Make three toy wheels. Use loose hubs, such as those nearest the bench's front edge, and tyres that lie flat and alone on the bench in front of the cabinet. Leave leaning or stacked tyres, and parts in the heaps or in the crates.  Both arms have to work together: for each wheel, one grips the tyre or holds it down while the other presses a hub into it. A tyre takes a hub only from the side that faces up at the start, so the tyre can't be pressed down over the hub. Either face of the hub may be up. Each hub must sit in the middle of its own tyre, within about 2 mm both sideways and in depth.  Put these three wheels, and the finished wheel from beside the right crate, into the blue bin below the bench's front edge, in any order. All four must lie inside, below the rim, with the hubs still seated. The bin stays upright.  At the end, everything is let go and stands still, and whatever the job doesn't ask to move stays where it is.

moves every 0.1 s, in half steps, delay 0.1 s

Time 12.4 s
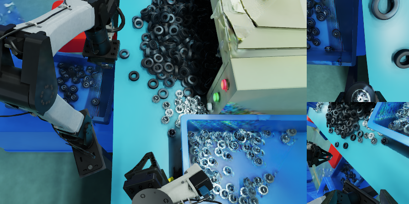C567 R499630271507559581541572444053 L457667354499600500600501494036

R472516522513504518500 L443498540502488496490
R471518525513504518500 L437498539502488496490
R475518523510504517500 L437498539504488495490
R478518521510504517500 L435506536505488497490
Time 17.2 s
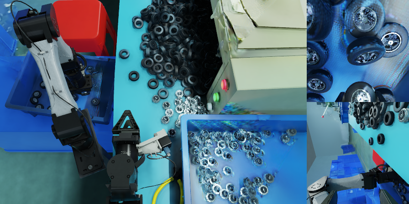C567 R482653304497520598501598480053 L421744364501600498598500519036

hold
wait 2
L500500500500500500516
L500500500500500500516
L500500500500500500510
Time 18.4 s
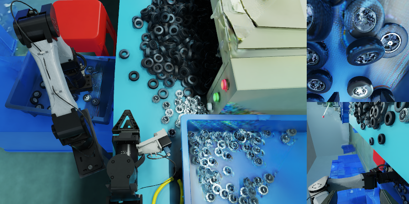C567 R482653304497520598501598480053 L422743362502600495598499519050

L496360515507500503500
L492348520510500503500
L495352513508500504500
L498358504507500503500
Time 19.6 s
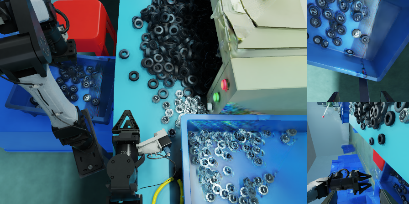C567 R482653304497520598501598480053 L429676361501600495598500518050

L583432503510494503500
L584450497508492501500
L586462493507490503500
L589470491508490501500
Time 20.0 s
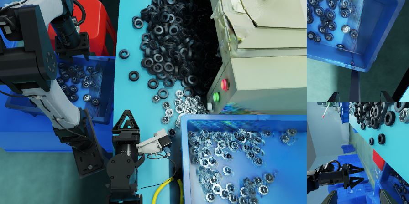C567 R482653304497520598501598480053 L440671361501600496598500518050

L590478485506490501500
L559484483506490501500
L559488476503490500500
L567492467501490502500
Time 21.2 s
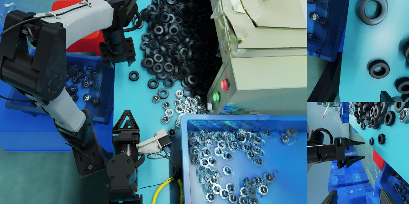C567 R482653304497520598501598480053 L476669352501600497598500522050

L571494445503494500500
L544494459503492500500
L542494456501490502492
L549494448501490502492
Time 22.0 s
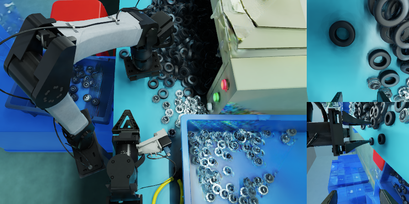C567 R482653304497520598501598480053 L494669338500600497597500524043

L563494443503494500500
L547494462503492500500
L545498466503490500491
L546500468503492500491
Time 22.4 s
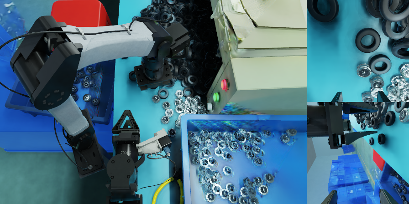C567 R482653304497520598501598480053 L502670331500600497597501525036

L549502463503494500495
L544500469503494500500
L534496479504494499500
L526502484504494499500
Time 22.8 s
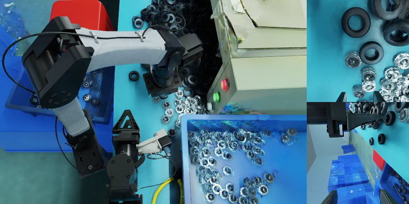C567 R482653304497520598501598480053 L507671326499600497596502527034

L521508488504496499500
L516512488
L514510488
L511510488
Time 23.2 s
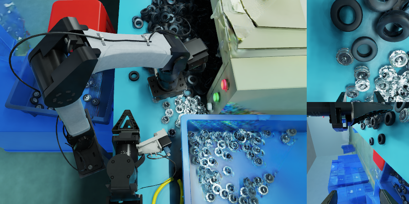C567 R482653304497520598501598480053 L510672325500600497596501528034

L510512486
L508514487
L504512488
L499508488
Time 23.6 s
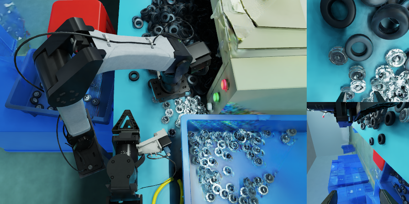C567 R482653304497520598501598480053 L512674325500600497596500529034

L495504489
L495504489
L496504491
L496504491
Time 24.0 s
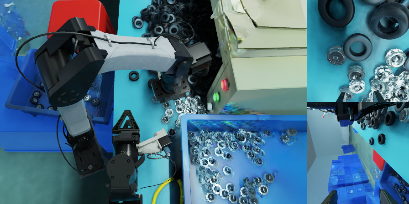C567 R482653304497520598501598480053 L512674324500600497596500528034

L493504493
L492504496
L493502500
L496500501
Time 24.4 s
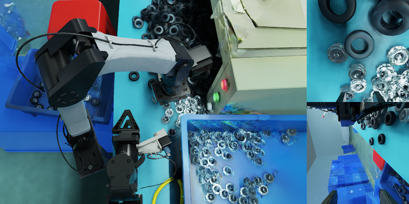C567 R482653304497520598501598480053 L512675323499600498596501528034

hold
hold
hold
hold
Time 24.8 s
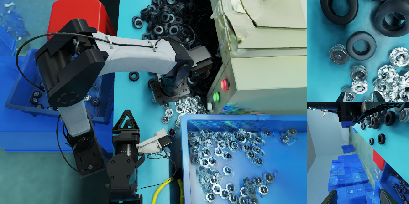C567 R482653304497520598501598480053 L512675323499600498596502528034

hold
L497512500
L496524501
L493530500
L494524499
L494522499
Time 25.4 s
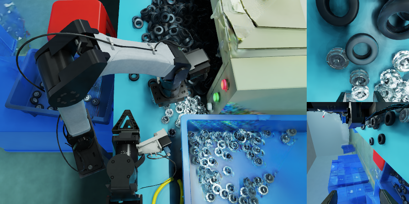C567 R482653304497520598501598480053 L511679323500600499596500528034

L496522501
L494524502
L494522502
L496522501
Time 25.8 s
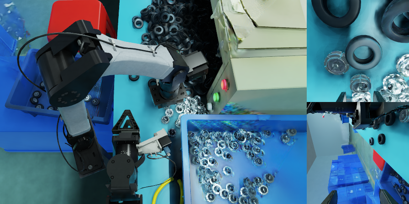C567 R482653304497520598501598480053 L511681323500600499596500528034

L497522502
L496520501
L496516501
L497512502
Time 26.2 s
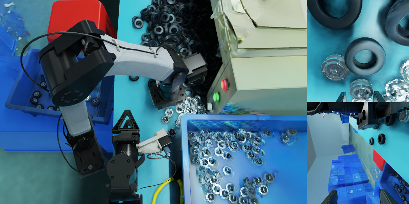C567 R482653304497520598501598480053 L511683323500600499596500528034

L497510502
L497510502
L497508502
L497506502
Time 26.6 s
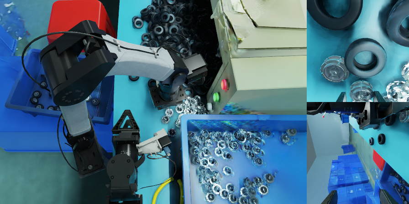C567 R482653304497520598501598480053 L511683323499600499596501528034

L498504501
hold
hold
hold
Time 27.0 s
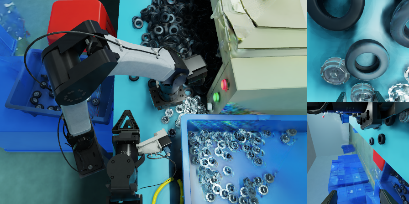C567 R482653304497520598501598480053 L510684323499600499596501528034

hold
L500500500500500500480
L500500500500500500480
L500500500500500500490
L500500500500500500492
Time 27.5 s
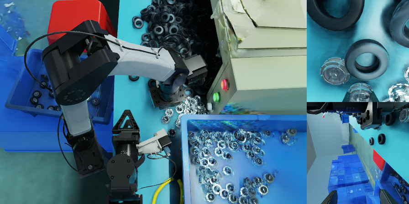C567 R482653304497520598501598480053 L510684323499600499596501528022

L500500500500500500492
L500500500500500500492
L498472501
L496444505
L486424532500502497490
L486410564505504487490
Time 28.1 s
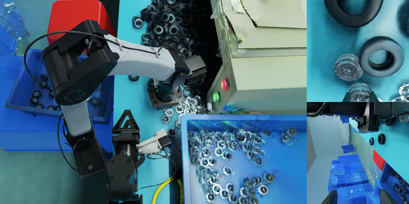C567 R482653304497520598501598480053 L506680324493600495596508528022

L480426585507506483490
L472448586507510485490
L470466575506512491490
L467470575504514492490
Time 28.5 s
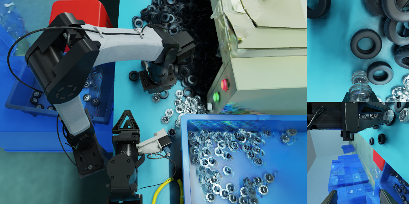C567 R482653304497520598501598480053 L500675334496600496596505527022

L466470580506514491490
L466472580506514491490
L465476579505514494490
L462480578504514495490
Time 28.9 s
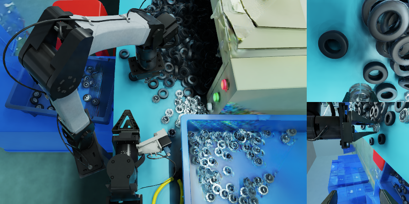C567 R482653304497520598501598480053 L492674347499600497597502524022

L461484577504514495490
L459484578503514498490
L461484579505514497490
L461484579505512497490
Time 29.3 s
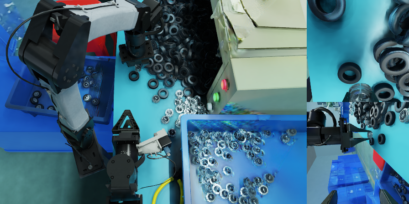C567 R482653304497520598501598480053 L485674357499600497598502520022

L460484575505512497490
L464484570503512498490
L469486561503510498490
L476486553505510497490
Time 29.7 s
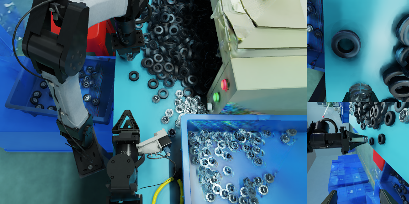C567 R482653304497520598501598480053 L478674367499600497599501516022

L481484543505508497490
L485488538505506497490
L489492532
L492496530
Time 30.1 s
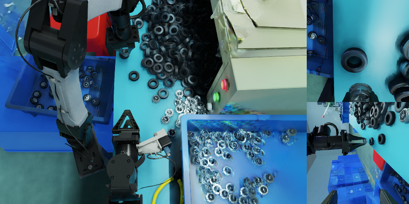C567 R482653304497520598501598480053 L474675371499600496599501513022

L494496529
L493494532
L493492535506500498490
L494492533508500497490
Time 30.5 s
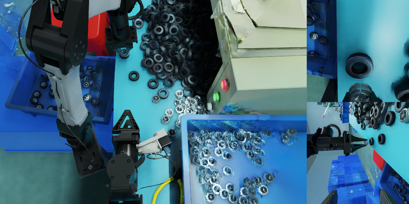C567 R482653304497520598501598480053 L473677372499600495599502512022

L496488530508498497490
L498486526506498498490
L499486523506498498490
L501486522506498498490
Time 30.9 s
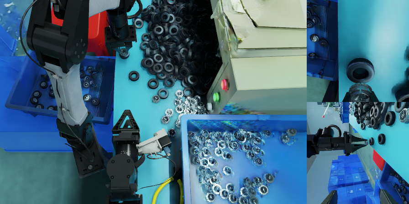C567 R482653304497520598501598480053 L473677373499600495599501512022

L499486520506498498490
L499486520506498498490
L500488517
L500492510
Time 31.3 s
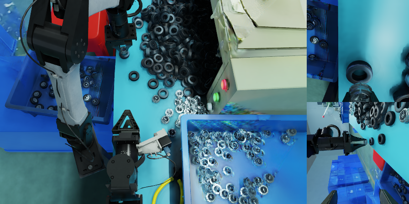C567 R482653304497520598501598480053 L473676375500600498599500512022

L499496506
hold
hold
hold
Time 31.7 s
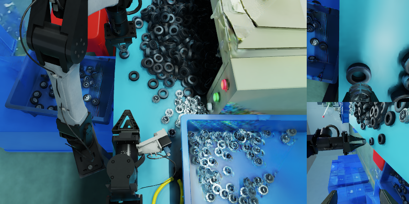C567 R482653304497520598501598480053 L473675376500600498599500512022

hold
L500506500
L500512500
L498518497
L496522498
L494522492
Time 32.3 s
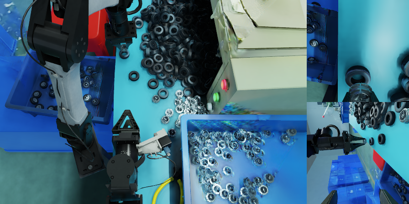C567 R482653304497520598501598480053 L473676377501600500599499512022

L494522487
L494518485
L495518482
L495516482
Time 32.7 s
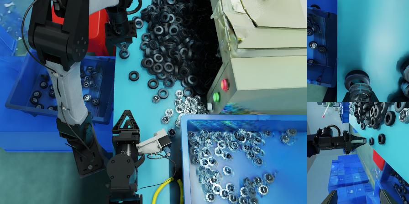C567 R482653304497520598501598480053 L473677378501600500599499512022

L495516482
L495512486
L497506492
L499502496
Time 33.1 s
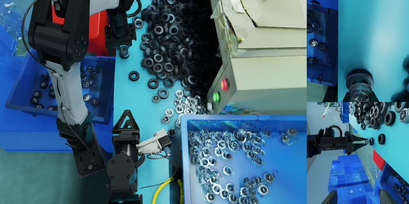C567 R482653304497520598501598480053 L473679376500600498599500512022

hold
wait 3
L501502502
L503504500500500497490
L502506499
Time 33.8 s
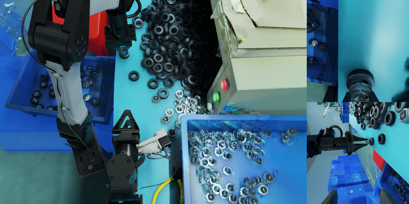C567 R482653304497520598501598480053 L473679376500600498599500512022

L500506497
L502506499
L503508498
L503510498
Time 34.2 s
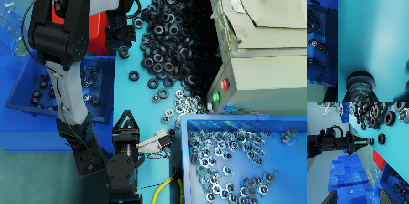C567 R482653304497520598501598480053 L472680376500600499599500512022

L502512496
L501512494
L501510492
L501506494
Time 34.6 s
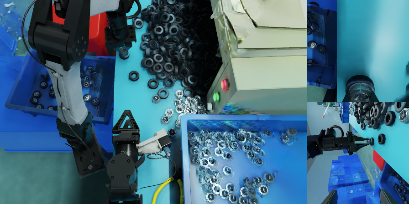C567 R482653304497520598501598480053 L472681376500600499599500512022

L501504494
L501504494
L501504494
L502504496
L502504496
L500504497
L500504497
L500504497
L500504497
L500504497
L500504497
L500504497
L501496502
L502490503
L503480508
L503472508
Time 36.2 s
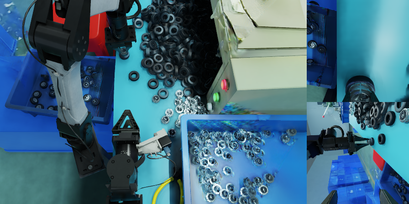C567 R482653304497520598501598480053 L472681376500600497599500512022

L503460505
L503446510506500498490
L508446521512500496490
L509452530517500496490
